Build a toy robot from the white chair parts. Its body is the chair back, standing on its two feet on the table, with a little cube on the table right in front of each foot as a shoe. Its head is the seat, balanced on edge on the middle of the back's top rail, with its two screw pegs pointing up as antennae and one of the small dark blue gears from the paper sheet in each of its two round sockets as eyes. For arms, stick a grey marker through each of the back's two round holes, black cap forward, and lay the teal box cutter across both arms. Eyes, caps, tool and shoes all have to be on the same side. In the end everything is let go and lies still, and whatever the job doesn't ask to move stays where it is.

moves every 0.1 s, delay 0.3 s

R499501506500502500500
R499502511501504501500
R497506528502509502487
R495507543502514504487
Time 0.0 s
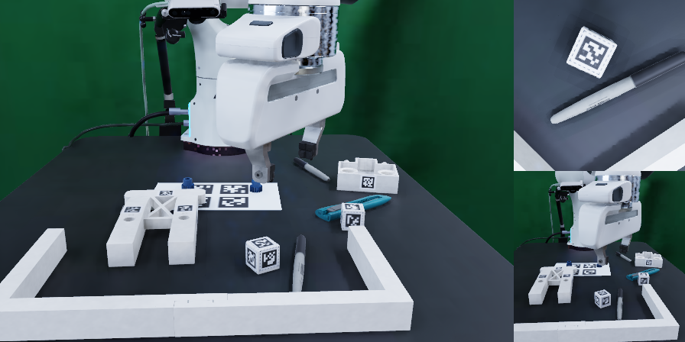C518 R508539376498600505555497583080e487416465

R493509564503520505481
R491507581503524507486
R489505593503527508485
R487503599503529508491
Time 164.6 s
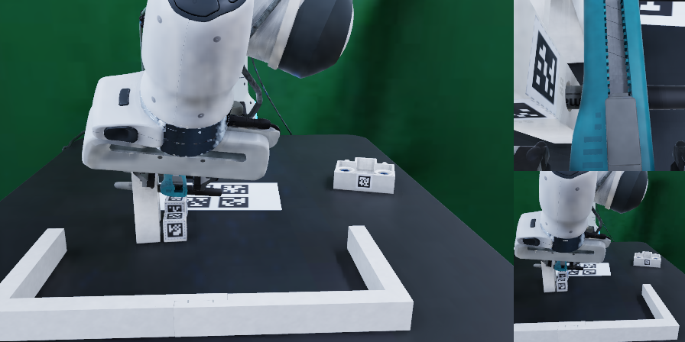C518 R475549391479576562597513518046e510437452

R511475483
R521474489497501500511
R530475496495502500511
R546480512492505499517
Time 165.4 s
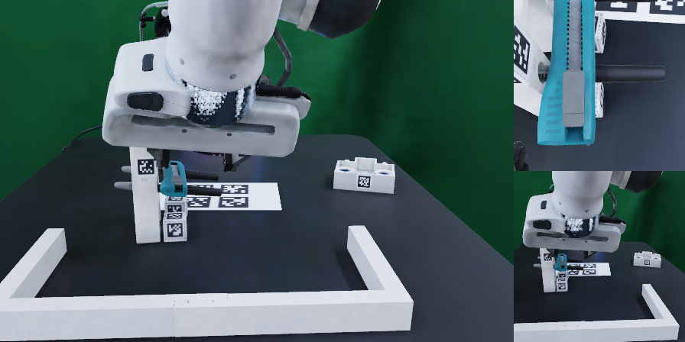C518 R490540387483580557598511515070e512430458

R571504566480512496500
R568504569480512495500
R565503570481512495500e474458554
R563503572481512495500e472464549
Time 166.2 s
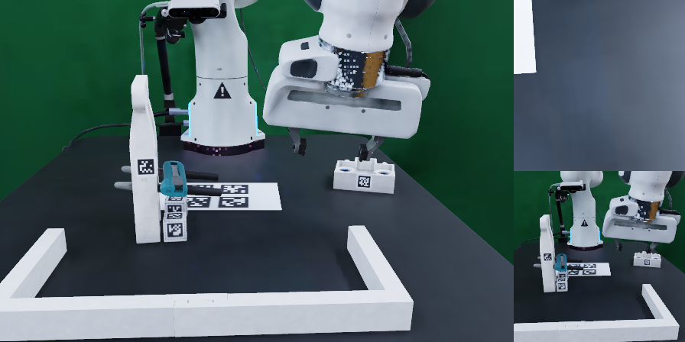C518 R531546418494596526600508494075e512412484

R552501571484510497500
R544501562486508498500
R536500553488506498500
R524498537491504499500
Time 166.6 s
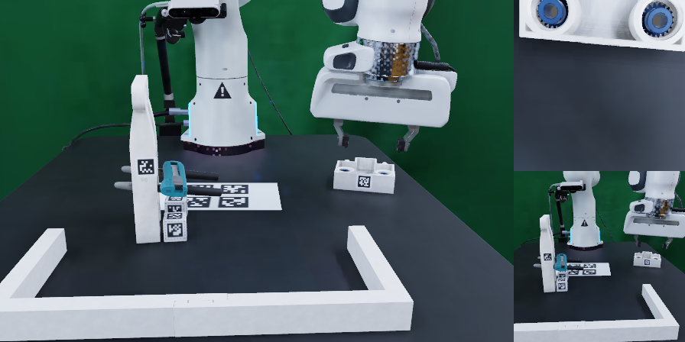C518 R549548438498600509598504482075e511408494

R515496525493503499500
R506495512496502499500
R500495504497501499500
R498495501
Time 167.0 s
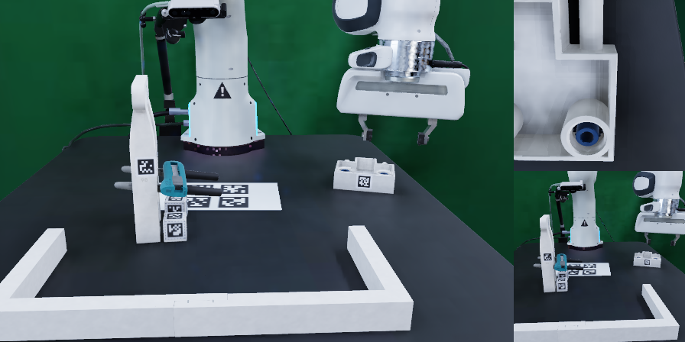C518 R560550453498600499597501477075e513408500

R497495501
R498496502
R499496503
R499496504
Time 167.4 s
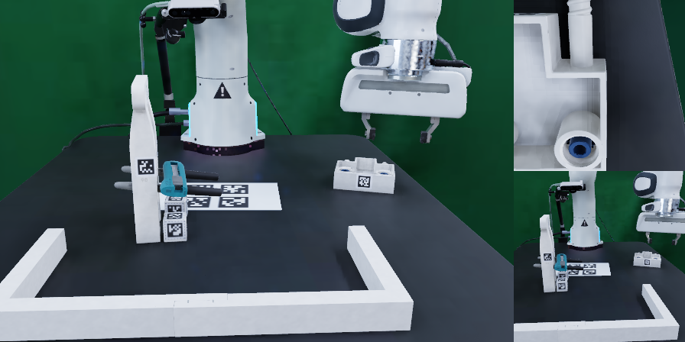C518 R560550453498600498597501476075e514408501

R500496504
R500496503
R500497501
R500498500
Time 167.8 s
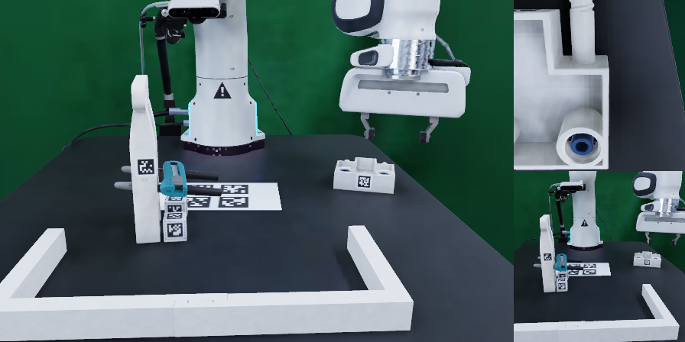C518 R560549453498600496597501476075e513407501

hold
hold
hold
hold
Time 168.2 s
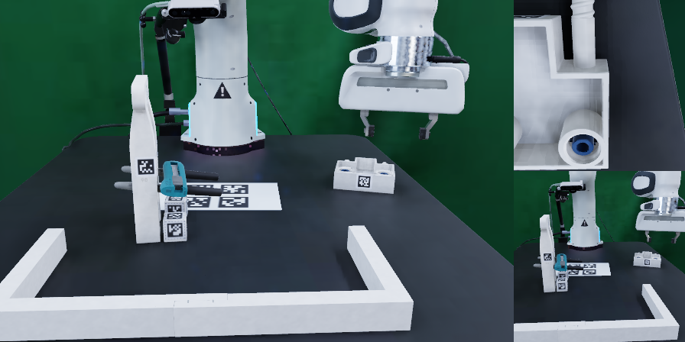C518 R560548454499600497597500476075e512407501

R500503499
R500505499
R500512499
R500519498
R500529497
R499538495
R498543493
R499545492
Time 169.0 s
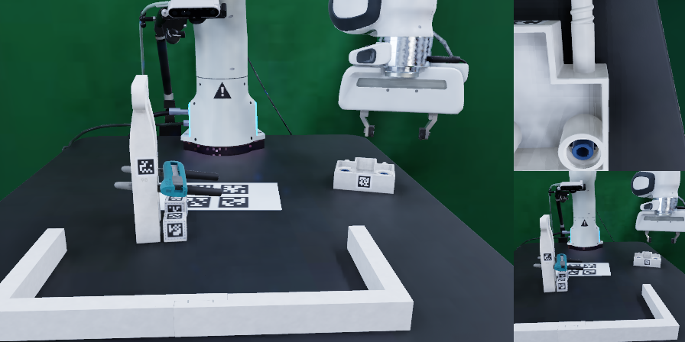C518 R560549455501600497597499476075e513408501

R501540492
R503536493
R503530494
R503525495
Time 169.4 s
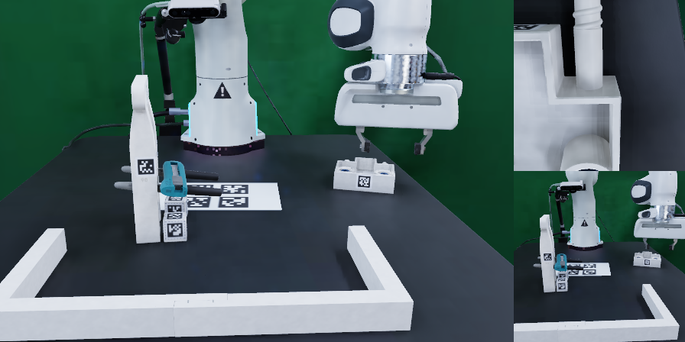C518 R559558454500600496597499476075e519411498

R503520496
R502517497
R502516497
R502515497
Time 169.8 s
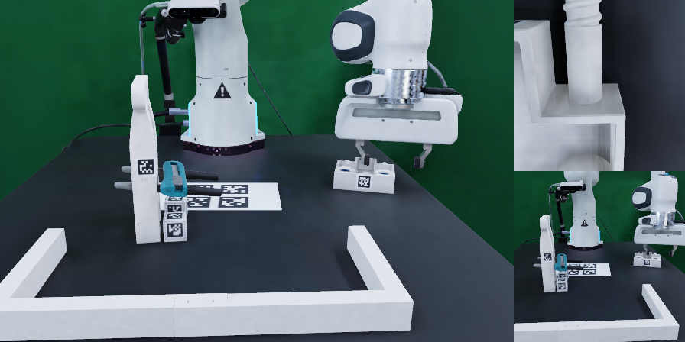C518 R559562453500600496597499476075e524414495

R501515497
R501515497
R501514498
R500512498
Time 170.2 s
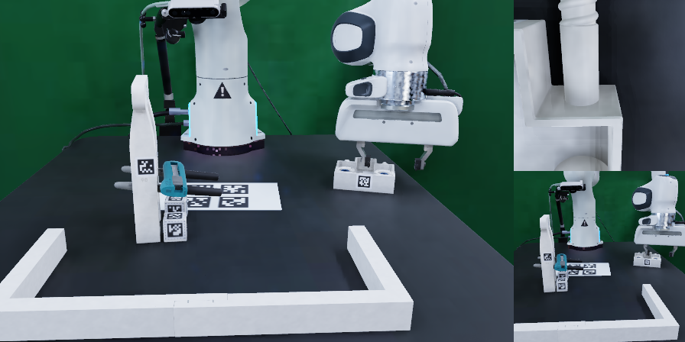C518 R560563453500600496597499477075e525416494

R499507499500500501494
R499503499500500500494
R500498500500500499488
R500496501500500499488
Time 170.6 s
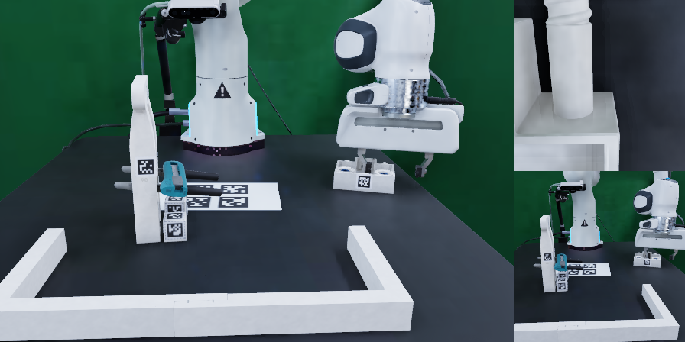C518 R560566453499600497597500477073e527417493

R500496501501500499488
R499496501501500500488
R499496501501500500488
R500495501500500500488
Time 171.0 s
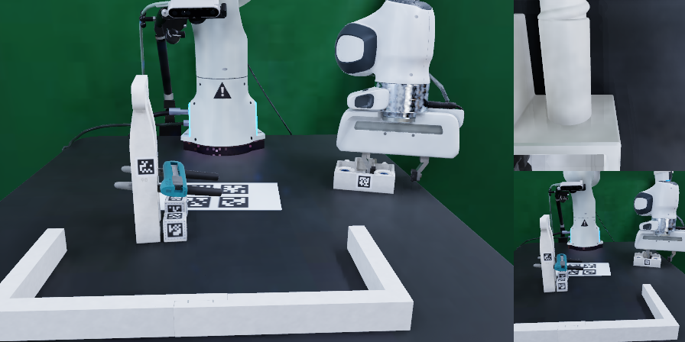C518 R560567452499600496597500477056e528418493

R500496501500500500488
R500496501500500500488
R499496502500500500488
R499496502500500500488
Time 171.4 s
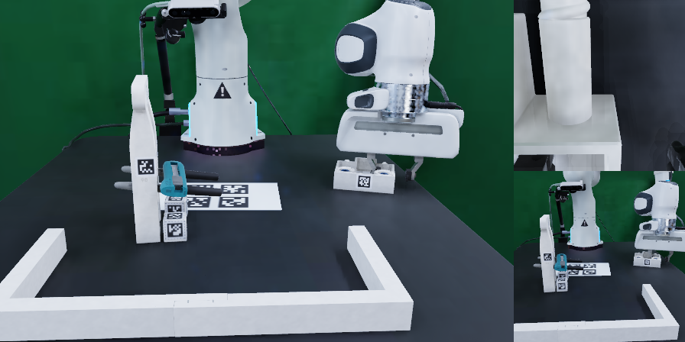C518 R560567452499600496597500477038e528418492

R499497502501500500488
R498498503501500500488
R498499502500500500489
R497500502500500500492
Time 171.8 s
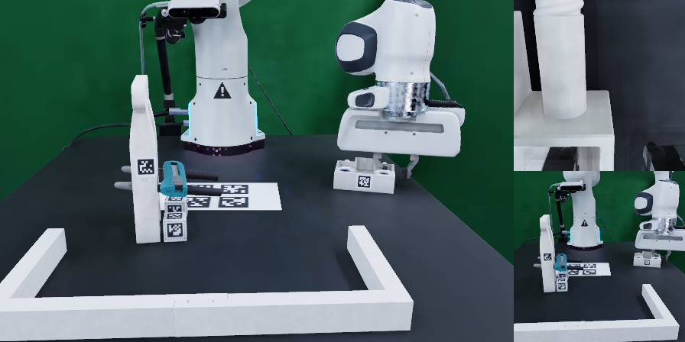C518 R560566452500600496597500477020e528418493

R498500501500500500494
R499500501500500500495
hold
hold
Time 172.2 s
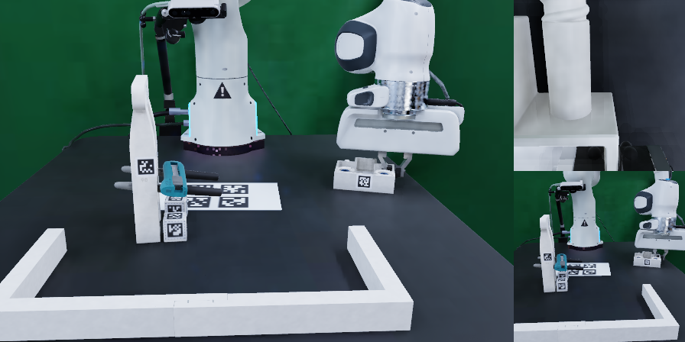C518 R560566453499600497597500476003e527417493

hold
R501500500500500500504
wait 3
R501496500
R501492500
R500481499
R499471500
R496458500501498500500
R493448501503497500500
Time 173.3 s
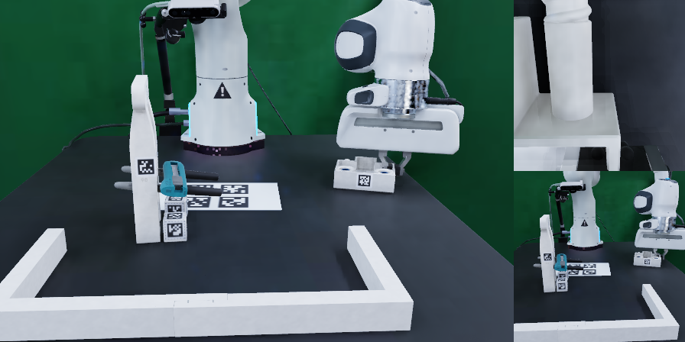C518 R560564453499600497597500477003e525416495

R484446499507492500500
R477446497510487500500
R465452491515480500500
R458457486518474500500
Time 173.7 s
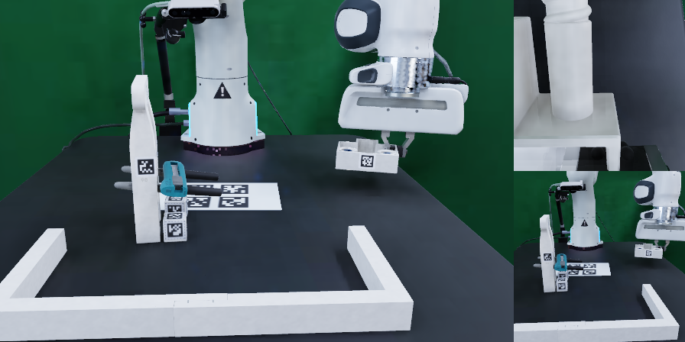C518 R559553452498600499598502481003e516410499

R452462481519470500500
R449464477519468501500
R450465473519467503500
R451466471518467505500
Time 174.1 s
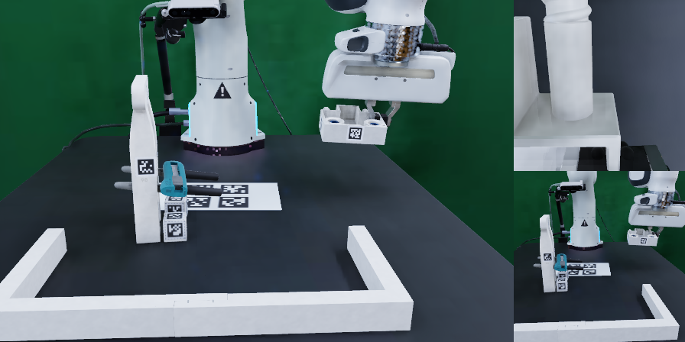C518 R547540451495598517600504506003e497403499

R452466468517466508500
R451467467515466510500
R450467466514466513500
R449468465513466516500
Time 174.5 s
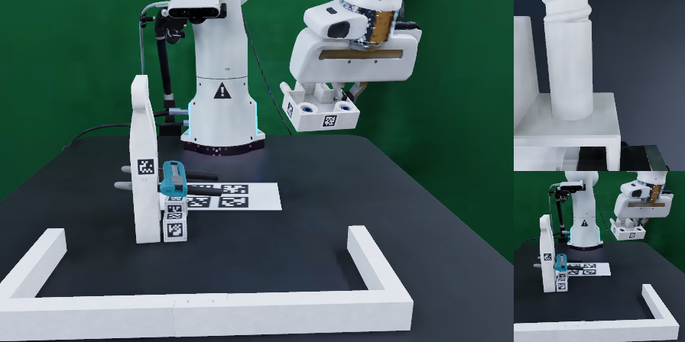C518 R532531447484592537591500541003e487401498

R448468464512466518500
R448469463511466519500
R448470462510466520500
R448470462508466522500
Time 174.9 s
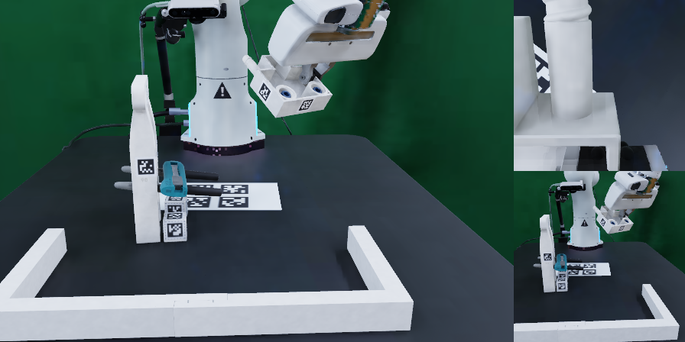C518 R516521441460581542571499571003e485401497

R448470462506466523500
R449469462504466524500
R450467464502466524500
R450466467501466523500
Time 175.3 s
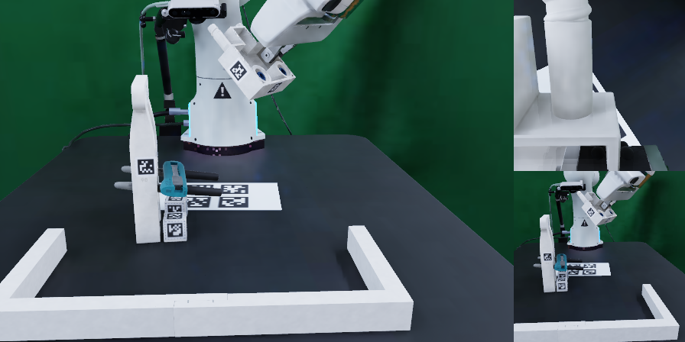C518 R500512434432567531541500591003e485401497

R452469472500468522500
R454471475500471520500e471497516
R458478479499477519500e479498513
R461484481498481519500
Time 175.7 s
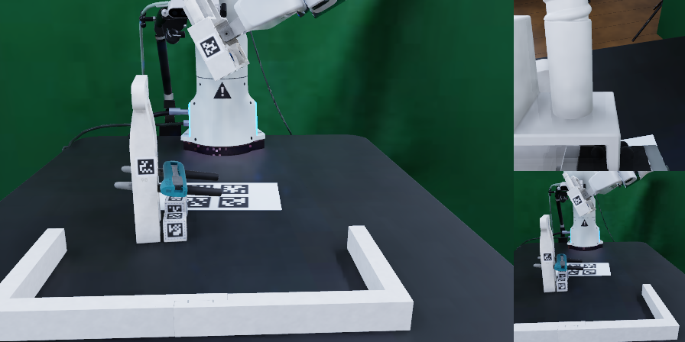C518 R484504425411545506507501600003e483401498

R466492483496488519500
R470499484495492519500
R474502484494495519500
R476505482493496520500
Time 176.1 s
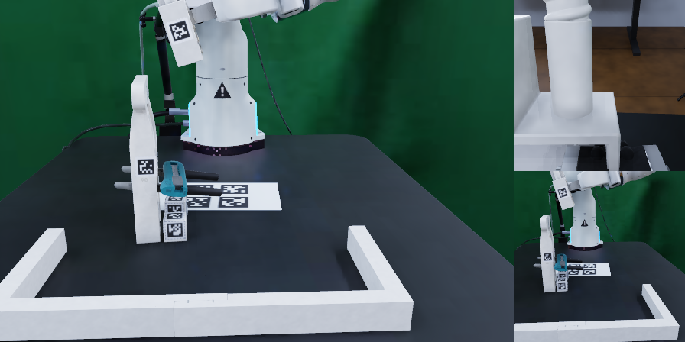C518 R471501421405528488487499599003e478401500

R480506481493497518500
R483506481493498517500
R489504482494498514500
R493501481495498511500
